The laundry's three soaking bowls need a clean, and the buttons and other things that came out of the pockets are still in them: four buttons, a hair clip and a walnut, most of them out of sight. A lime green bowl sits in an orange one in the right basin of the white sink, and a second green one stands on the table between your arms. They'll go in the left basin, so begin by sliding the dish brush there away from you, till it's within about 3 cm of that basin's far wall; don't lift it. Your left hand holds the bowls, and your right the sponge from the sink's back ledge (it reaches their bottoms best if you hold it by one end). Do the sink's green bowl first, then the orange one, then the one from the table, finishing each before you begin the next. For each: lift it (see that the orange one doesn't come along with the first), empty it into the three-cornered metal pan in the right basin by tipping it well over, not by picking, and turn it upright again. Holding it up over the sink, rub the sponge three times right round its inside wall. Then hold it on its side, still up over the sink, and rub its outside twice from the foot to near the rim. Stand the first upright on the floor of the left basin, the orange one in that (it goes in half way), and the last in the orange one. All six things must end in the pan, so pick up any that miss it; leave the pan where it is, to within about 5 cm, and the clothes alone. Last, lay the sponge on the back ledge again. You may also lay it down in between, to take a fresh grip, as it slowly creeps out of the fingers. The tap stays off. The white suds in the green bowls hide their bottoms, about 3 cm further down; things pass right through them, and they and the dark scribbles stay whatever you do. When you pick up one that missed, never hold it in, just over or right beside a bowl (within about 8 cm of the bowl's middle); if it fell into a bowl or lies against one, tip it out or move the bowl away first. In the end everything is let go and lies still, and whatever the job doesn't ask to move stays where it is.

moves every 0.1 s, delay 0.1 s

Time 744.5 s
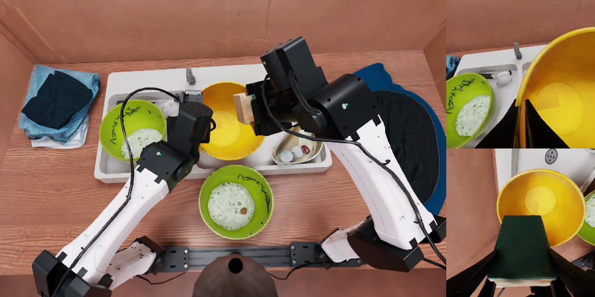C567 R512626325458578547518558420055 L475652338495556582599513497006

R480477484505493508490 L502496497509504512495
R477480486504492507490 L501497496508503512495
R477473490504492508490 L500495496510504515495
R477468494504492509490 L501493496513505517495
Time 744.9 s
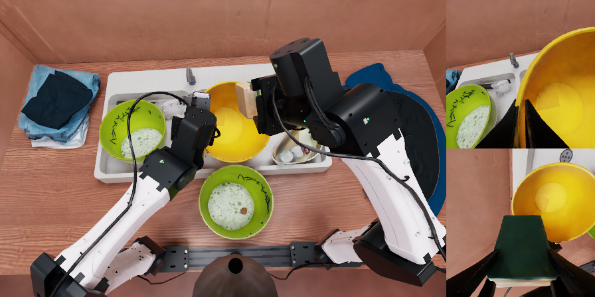C567 R513617325457570557513568428055 L479649338498547588598520492006

R476475507501491508490 L504492494515506519495
R474493520496490506490 L503493492514506521495
R472511532493489505490 L503495492514505522495
R469518532492486506490 L502497493513505522495
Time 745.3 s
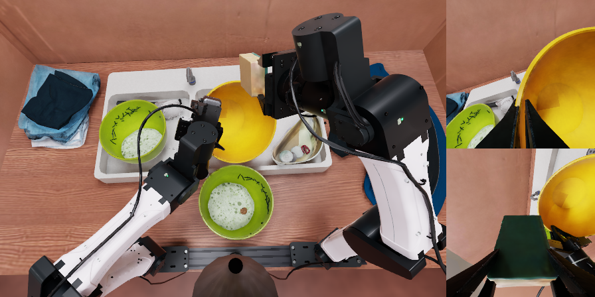C567 R515603330456559567505576436055 L483643337502529596593534488006

R468517520493484507490 L500501494509503519495
R467515515494483508490 L500504494507502518495
R467515511493483508490 L501503494507503516495
R467520511492483507490 L501502494507503514495
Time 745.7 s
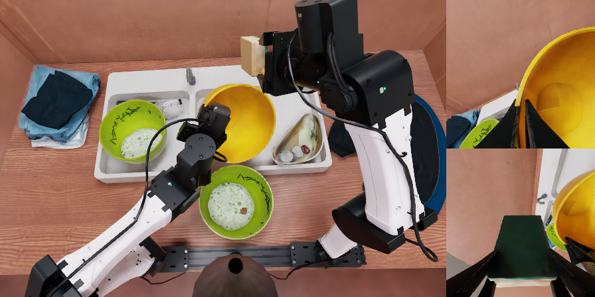C567 R516604341455558568502577436055 L486640335505515599586549488006

R466521511492484506490 L501503495506502512495
R466521506492484506490 L502504495505502511495
R467521502491484505490 L502506495504502510495
R468521500491484505490 L502507495504502510495
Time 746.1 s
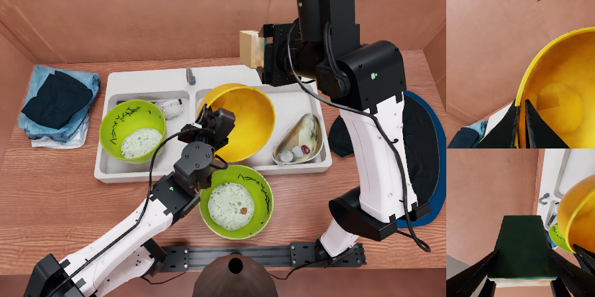C567 R516606346453557567500576435055 L487638334507508599581557490006

R468522500491484505490 L502506495504502509495
R468523500491485505490 L503505495504503508495
R468523500491485505490 L503505496503503508495
R468525499490485504490 L503506496502503506495
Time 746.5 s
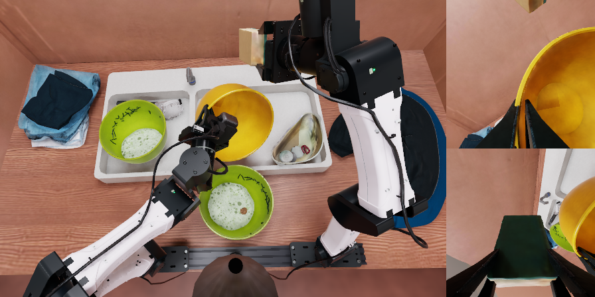C567 R516606349451556566500576435055 L488637333509502600576564492006

R468526498490485504490 L502507497501502505495
R468524497490485504490 L501508497500501503495
R468522494491485504490 L501507498
R468521494491486503490 L501507498
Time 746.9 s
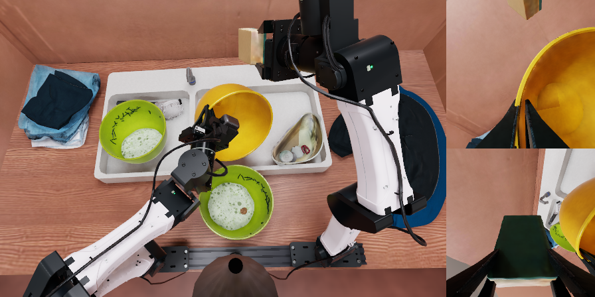C567 R516607350450557566500575434055 L488637333510500599574567493006

R469521494491486503490 L501507498
R472518494492487503490 L500507498
R476508490495488504490 L500504499
R482499487497490505490
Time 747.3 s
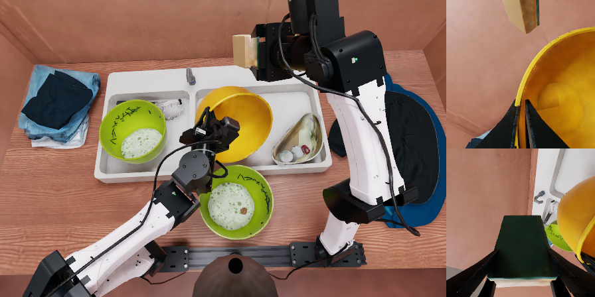C567 R512613352448561560503571430055 L489639333511501599573568492006

R488497489498493504490
R493497493499496503490
R496497496
R498498498
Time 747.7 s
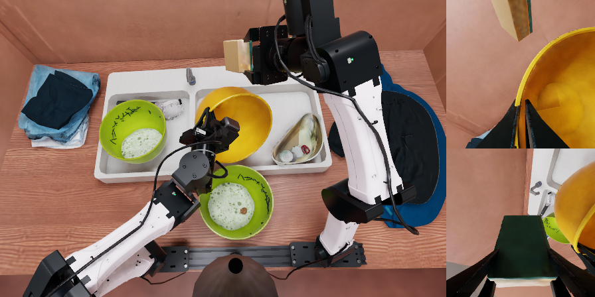C567 R509613349442561554506570429055 L489639333511501599573568492006

R500498499
R501498500
R502498500
R502498500
R501499500
hold
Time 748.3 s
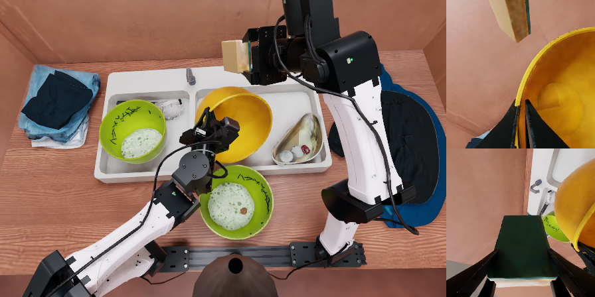C567 R508613349441560554506570429055 L489639333511501599573568492006

R502498499
R502496498
R502496498
R502509505497500500490 L503498498503502503495
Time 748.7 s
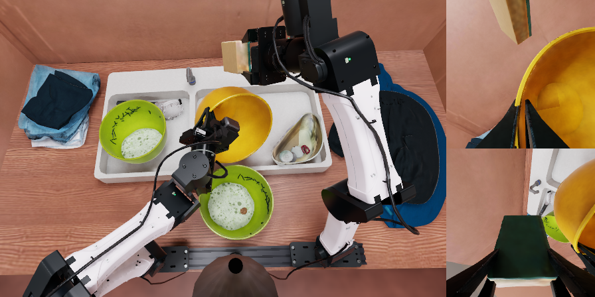C567 R508613349441561554506569428055 L489639333511501599573568492006

R501524513493499501490 L506496497507505506495
R501539521489499500490 L509495496509506510495
R501534517490499500490 L508500497505505510495
R501537519490499500490 L509503497505506512495
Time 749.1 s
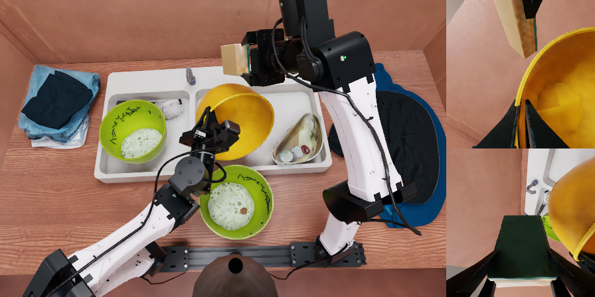C567 R508617350441562551506567426055 L490636331514492599572570495006

R498548521489499500490 L511504496507507513495
R498556522488499499490 L512504495509508514495
R500547516489500499490 L514513495511509517495
R501532512492500500490 L517523495512510520495
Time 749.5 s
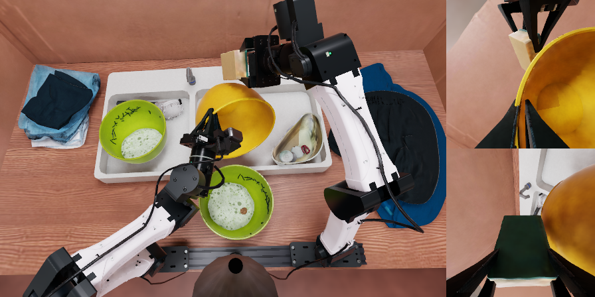C567 R507628354440566546507561421055 L491634329521483596566575499006

R502521510495500500490 L517529497509509521495
R502518509495500500490 L515527499506507519495
R503526498496500500490 L509518502503504514495
R503536487496500500490 L506512504501502509495
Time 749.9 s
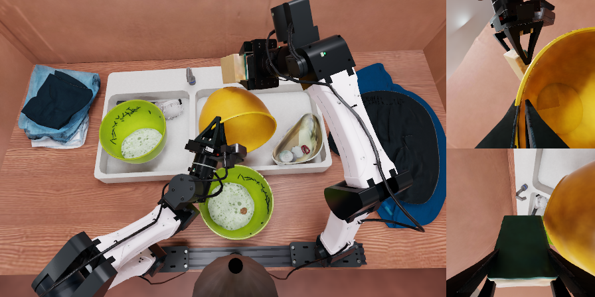C567 R507631355440567544507559420055 L496640326533475591556583502006

R504533482495501499490 L503509505500501506495
R508510479499502500490 L501507505500500504495
R508499477502501501490 L499502506500499503495
R508494468505501503490 L497503507500497503495
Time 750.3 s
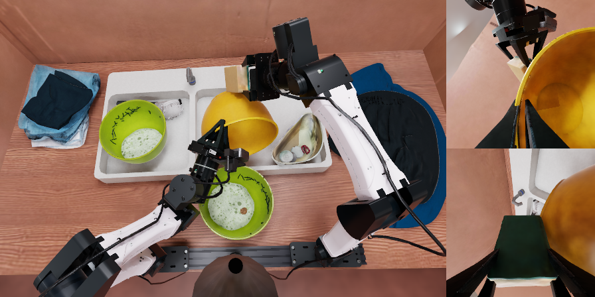C567 R509637352441566547506562422055 L498642325538476589552585500006

R509493460507501503490 L495502507500496502495
R507497464505501502490 L495500506500496501495
R507503464506502502490 L495497504501497500495
R508509466508503502490 L497496502
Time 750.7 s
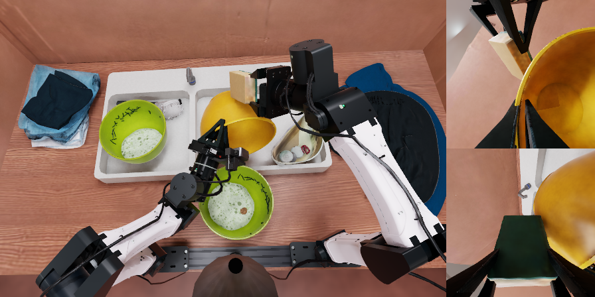C567 R512631340438555556502572431055 L497643327537478590549587501006

R509512470506504501490 L501496500
R510511468503504500490 L502495500
R509513467501503499490 L502495499
R507514479499503498490 L502496499
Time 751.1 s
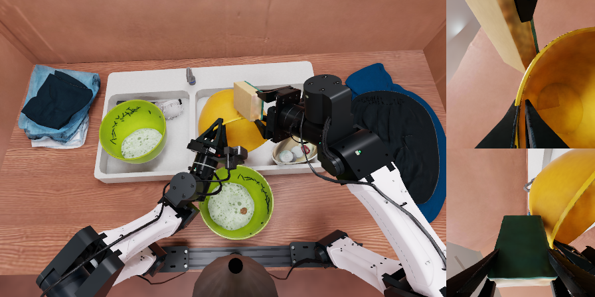C567 R515629329437546563498580440055 L496643327536478591549587502006

R505514488498502498490 L502496499
R503517496496502498490 L503497499
R503504506495502497490 L503498499
R503489514495502497490 L502498499
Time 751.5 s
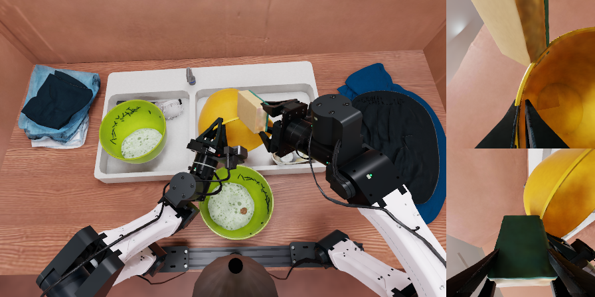C567 R517628322437543565496582443055 L496643327535477591549587503006

R502484517496501497490 L502498500
R497489530495500498490
R494496540494499498490 L501502499
R490502545492498497490 L501503499
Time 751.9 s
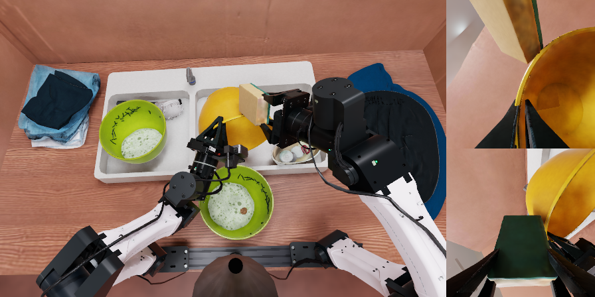C567 R517624326439547564497579439055 L496642327535476591550587503006

R488508545490497497490 L500503499
R487508545489496497490 L500503500
R487508546488496497490 L500503500
R491507536492496498490 L500503499
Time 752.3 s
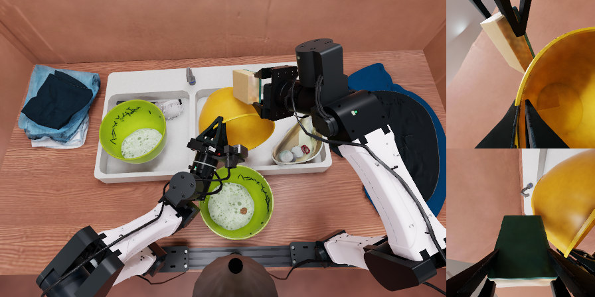C567 R513626340441558556501570429055 L496642327535476591550586503006

R490513534492496499490 L500503499
R490518534491496499490 L500503499
R487523540489496498490 L500503499
R490524533490497498490 L500503499
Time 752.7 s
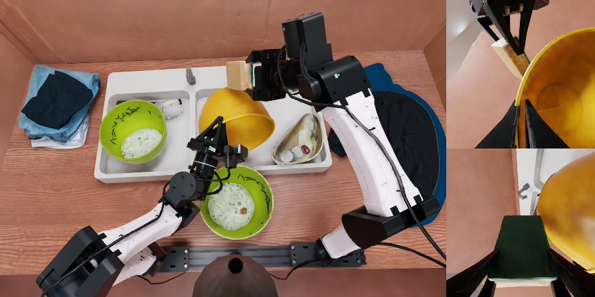C567 R510629349440564548504563422055 L496642327535476591550586503006

R495528512494498499490 L500503500
R499529492 L500503500
R502524487 L500503500
R507511482499500500490
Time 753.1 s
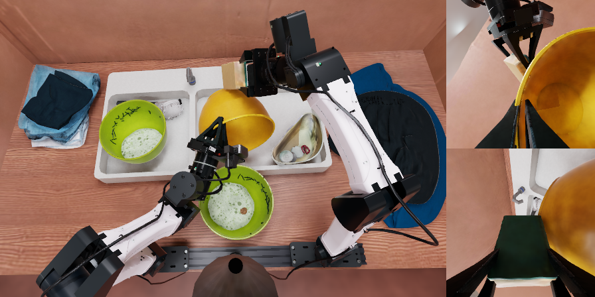C567 R507637354440566545506560420055 L497642327536477591550587502006

R507503480501500501490
R509498470505501502490 L498499500
R511495461507501502490 L497499501
R509498464505501501490 L496499501
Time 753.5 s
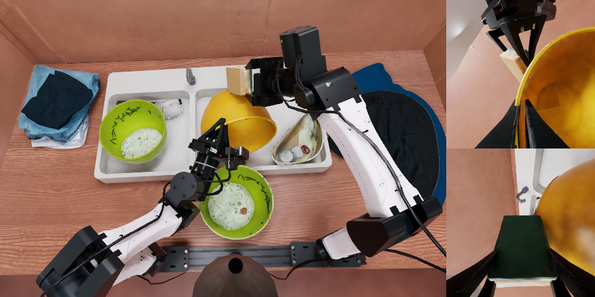C567 R511634348440560552503567426055 L498643327538477590549587501006

R507503463506501501490 L496499502
R506511465507502501490 L496499502
R507515469505503500490 L497500501
R509514467502503500490 L498500501
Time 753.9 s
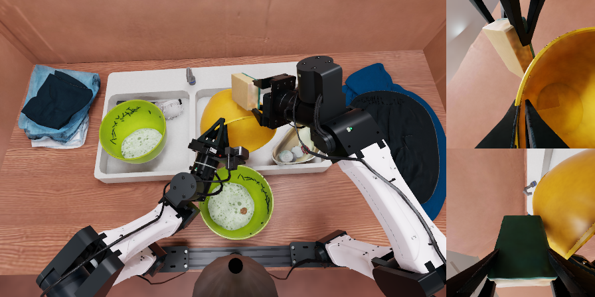C567 R514629335438548562499578438055 L497642327537477590550587502006

R509516466500503500490
R506517477498502499490
R503517486496502498490
R501519495495502497490
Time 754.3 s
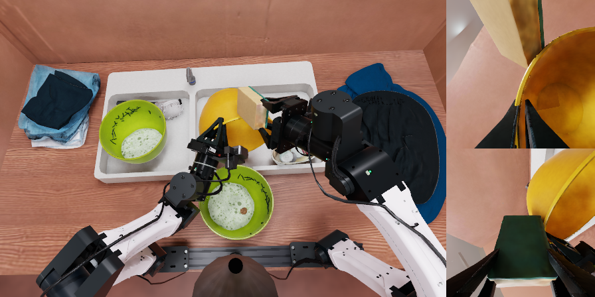C567 R517627323437542566496583444055 L496642327535477591550587502006

R503508501495502497490 L503500499
R504498505495502497490 L503500499
R504490509495501498490 L503500499
R502493511497501498490 L503500499
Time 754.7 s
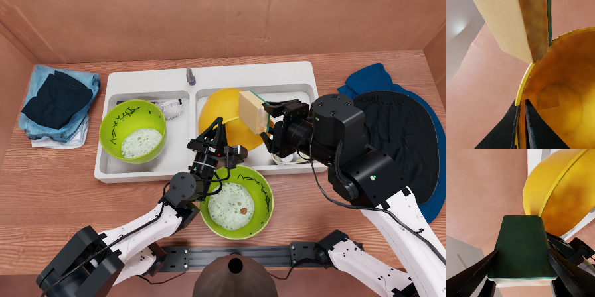C567 R517627321438544565497581442055 L496642327535477591550587503006

R501490512 L502500499
R502489511 L502500499
R502487512 L502500499
R502489511 L502500499
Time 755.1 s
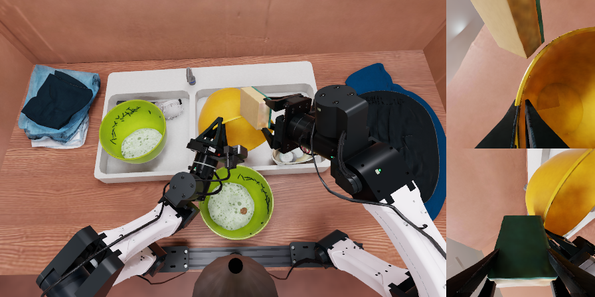C567 R518624322439546565497580441055 L496642327535477591550587503006

R501491510 L502500499
R501492511 L502500499
R501492511
R501492511
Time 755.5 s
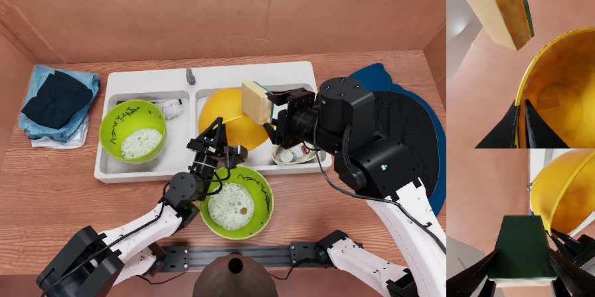C567 R519620323439546565496580441055 L496642327535477591550587503006

R500495509
R500498509
R500500508
R500500508
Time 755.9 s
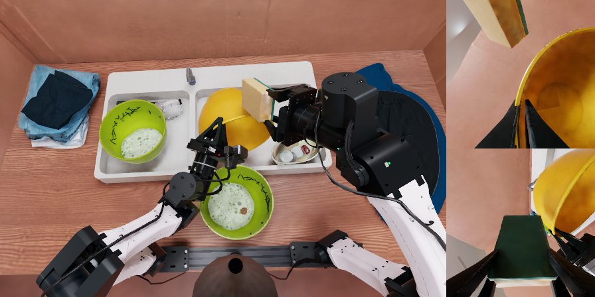C567 R519619324439545565496580441055 L496642327535477591550587503006

R500501508
R500501508
R500501507
R500500504
hold
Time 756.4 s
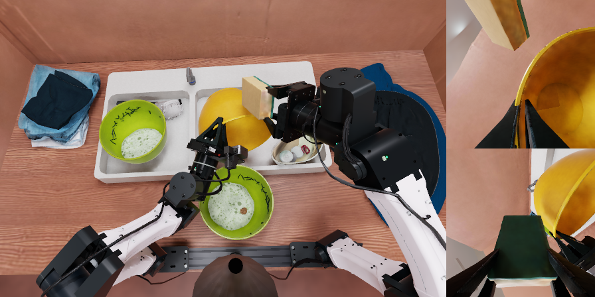C567 R519619326440547565497580440055 L496642327535477591550587503006

hold
hold
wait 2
R511499502 L488496504495498497495
R523498503500501498490 L476493508491496494495
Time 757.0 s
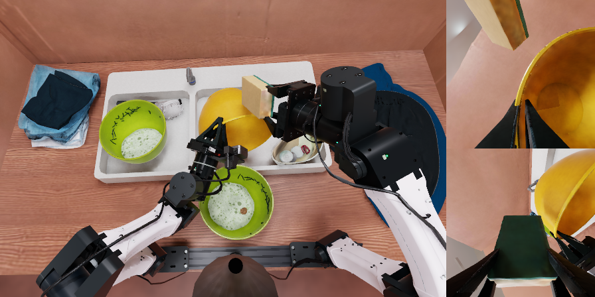C567 R519619326440547565498580440055 L496643327536479591549587501006

R530498507502500496490 L464482511490494488495
R530498509504499494490 L458469512491493483495
R521499507504497494490 L469469509494495484495
R520502509504497492490 L470470508494496484495
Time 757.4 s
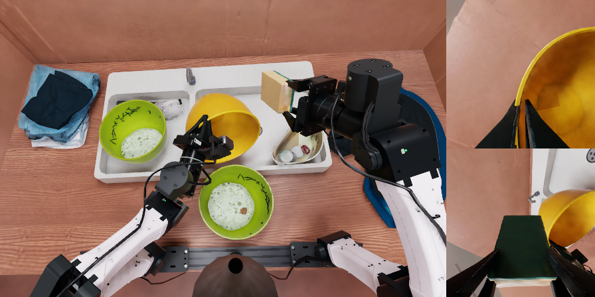C567 R530619329445549567498580440055 L485644331528493596553584491006

R524505511504497489490 L468475510492496484495
R523505511504498490490 L469478509493496486495
R525505511505498489490 L469474509494496485495
R528505512505498488490 L467475510492496485495
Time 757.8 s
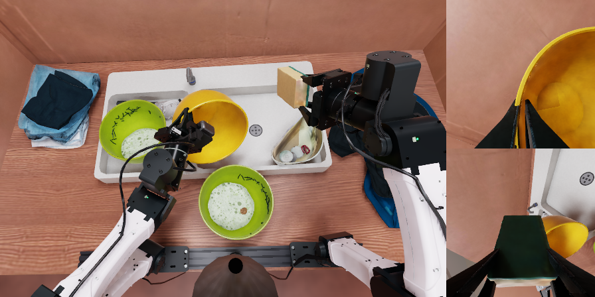C567 R539621333450553569506581442055 L474642335520503598563576484006

R525504510504498488490 L470476509493496486495
R526505510504498488490 L470475508493496485495
R530505510504498487490 L468476508492496485495
R527505508503498489490 L471478508494496487495
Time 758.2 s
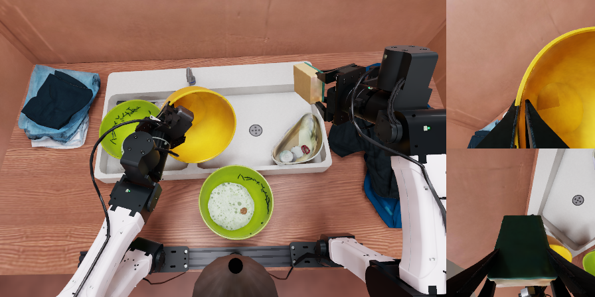C567 R549622337457557570515581444055 L462640338513516598573565479005

R528505507503497488490 L471479509493497487495
R531506506503497488490 L469485511490497487495
R527504506503497489490 L473489511491497488495
R528505504502497489490 L473488511491497488495
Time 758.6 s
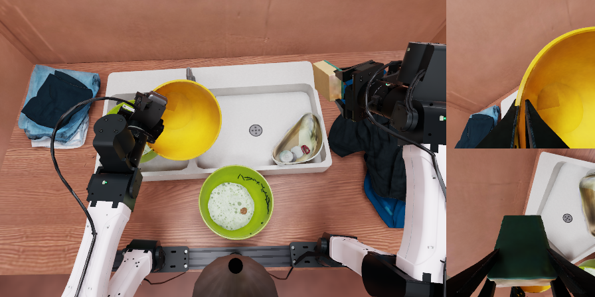C567 R561624339465560572523580445055 L450636341508527596582553478005

R531505503502496489490 L470490510489497487496
R528504503502497490490 L472490510491497489495
R528505502502496490490 L471492510492497489495
R530505500502496490490 L469495510490497488495
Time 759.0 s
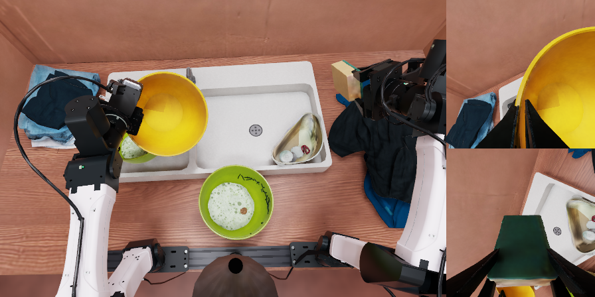C567 R572626340471563572532577445055 L439636343506539592589540477005

R527504500502497491490 L472497509491497490495
R528505499501496490490 L471499510491497490495
R530505497501496490490 L469502509489497489495
R526504497501496491490 L472501509491497490496
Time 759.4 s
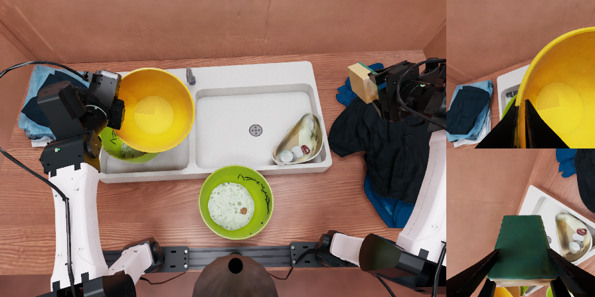C567 R581628340476565572538575445055 L429637345505550587593529478005

R523504497501496492490 L472505509491497490496
R523503497501496493490 L471509507490497489496
R518503498501497494490 L476506507493497492496
R512503499501496496490 L476510507493497492496
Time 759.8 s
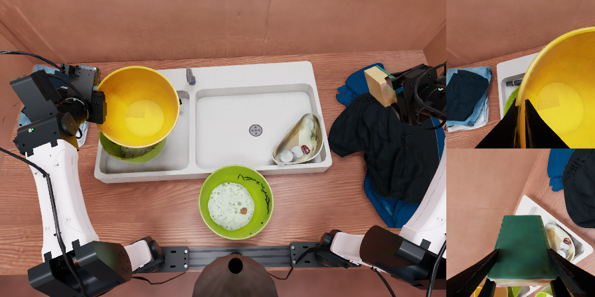C567 R592629338482567572545571445055 L417641347506562578597514482005

R507502499500496497490 L477513505492498491496
R504501499500497498490 L472518506491497491496
L473523506491497491496
L477526505492498492496
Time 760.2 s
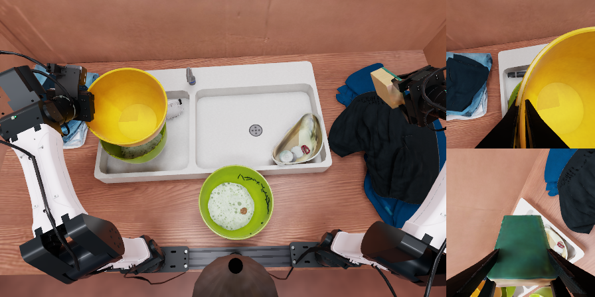C567 R595630337483568571549569446055 L408647349507570571599504486005

L478527504492498493496
L482531503494499494496
L486532503495500495496
L492525502497501496496
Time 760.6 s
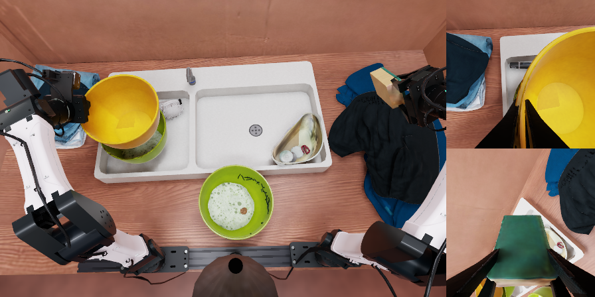C567 R595630337482568571550569447055 L401656350508575565600496491005

L498529500497502496496
L500531499497502496496
L501533497497502496496
L501531497497502496496
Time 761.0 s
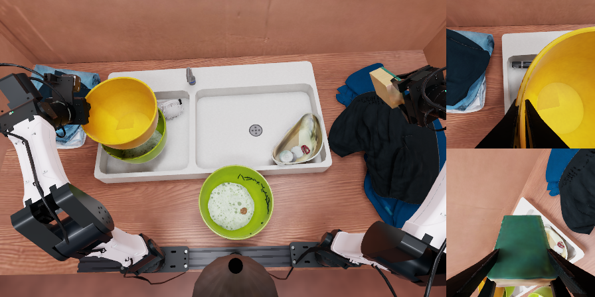C567 R595630337482568571550569447055 L399661351508575565600496492005

L502525496497502497496
L502522497497502497496
L502521497498502497496
L502521497498502497496
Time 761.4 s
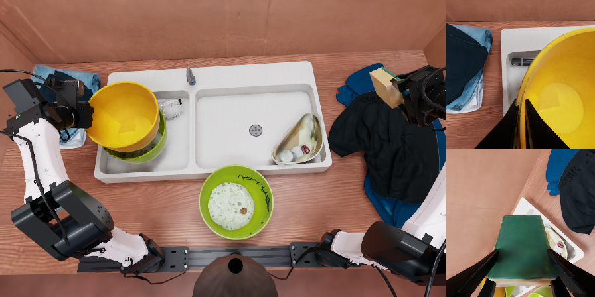C567 R595630337482568571550569447055 L398665351509575565600495492005

L503522496497502497496
L502520497497502497496
L502519497498502497496
L502518497498502497496
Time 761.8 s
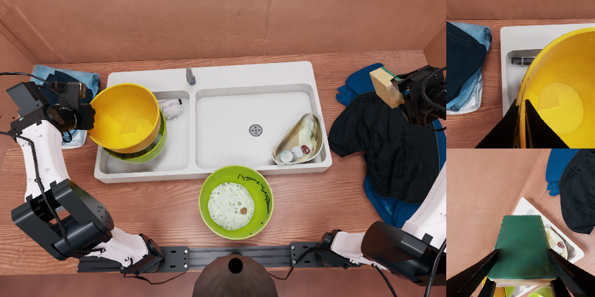C567 R595630337482568571550569447055 L398668351509575565600495492005

L503517496497502497496
L502515496497502497496
L501514497497502497496
L501514497497502497496
L501514497498502497496
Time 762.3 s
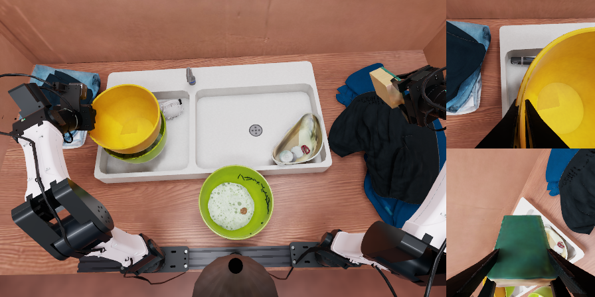C567 R595630337482568571550569447055 L399669351510575565600495492005

L502511497498501498496
L502507497
L501503499
hold
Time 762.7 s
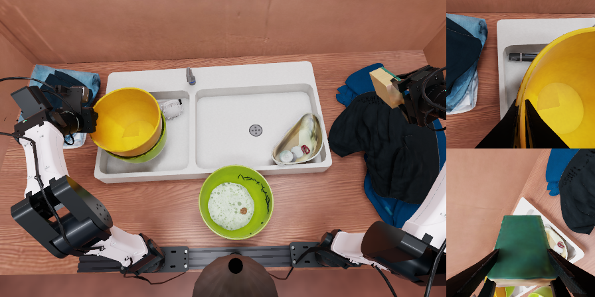C567 R595630337482568571550569447055 L399672350511577563599493491005

hold
hold
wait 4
L500499500500500500532
L500499500500500500532
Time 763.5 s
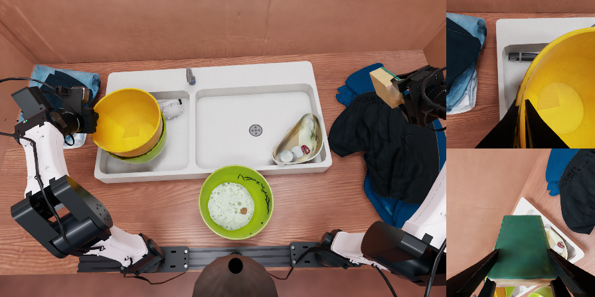C567 R595630337482568571550569447055 L399672350512576563599492491010

L500500500500500500521
hold
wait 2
L499488498
L498476497
